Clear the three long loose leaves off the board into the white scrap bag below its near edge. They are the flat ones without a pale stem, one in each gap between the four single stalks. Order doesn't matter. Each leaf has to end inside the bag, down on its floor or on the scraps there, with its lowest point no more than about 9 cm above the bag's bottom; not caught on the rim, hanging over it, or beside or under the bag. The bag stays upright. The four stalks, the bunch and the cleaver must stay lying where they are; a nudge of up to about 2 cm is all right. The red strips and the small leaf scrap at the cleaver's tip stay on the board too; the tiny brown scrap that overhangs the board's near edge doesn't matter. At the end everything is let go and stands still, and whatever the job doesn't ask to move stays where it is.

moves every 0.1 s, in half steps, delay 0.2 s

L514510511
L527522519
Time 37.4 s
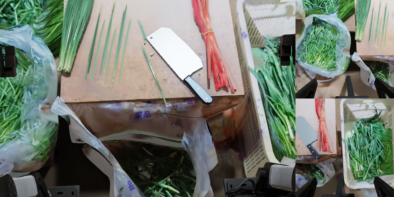C567 R595684355501586550600498501095 L414683348498588548600500504094

L556546543496502500486
L575562562494502500486
L591572578494500500476
L592582588494496500483
L592582592494494502473
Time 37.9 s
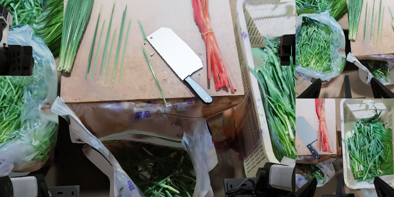C567 R595684355501586550600498501095 L427693354502590543600500496074

L594580594494494502482
L594580594494494502474
L596578594494496500483
L596572596498498498478
L598568595498500498487
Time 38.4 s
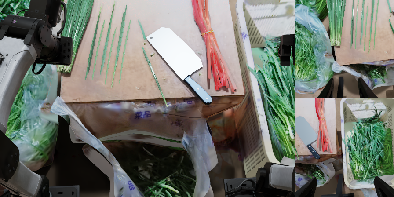C567 R595684355501586550600498501095 L449714370502595531600501492032

L598576591496500498489
L598582587494500500495
L594590580494500500500
L591596574494502500500
L575590562494500500500
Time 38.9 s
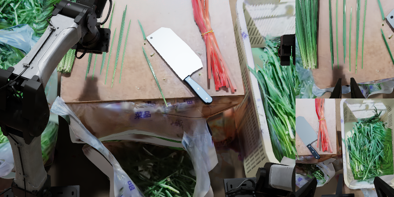C567 R595684355501586550600498501095 L469732387504597525599500488016

L564584553496500500500
L544564536
L533546526
L519524513
L512508511
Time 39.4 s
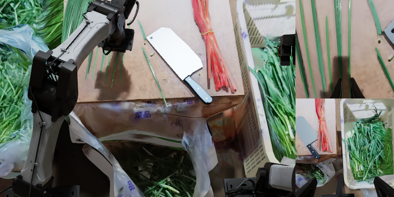C567 R595684355501586550600498501095 L481749396503598522599500486016

L506502506
L504502504
L504502504
L504504502
L502504502
L500506498
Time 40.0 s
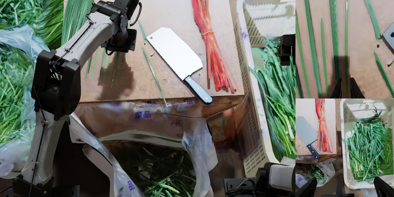C567 R595684355501586550600498501095 L482750398504597523599499486016

L500506498
L498502496
hold
hold
hold
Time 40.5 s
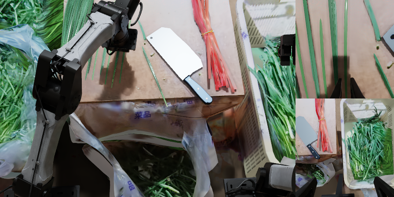C567 R595684355501586550600498501095 L483751398504597523599499487016

hold
hold
L502504498496500498500
L504508498
L504508498
L504516494494500498500
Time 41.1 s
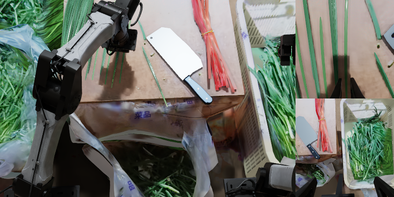C567 R595684355501586550600498501095 L483750398504597522599499487016

L502522494494500498500
L502524494494500498500
L502526494494500500500
L502526494494500500500
L502526494494500500500
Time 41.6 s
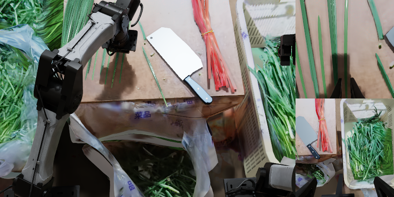C567 R595684355501586550600498501095 L482753397503598520599499487016

L502526494494500500500
L502524494494500500500
L502522494494500498500
L502522494494500498500
L500522494494500500500
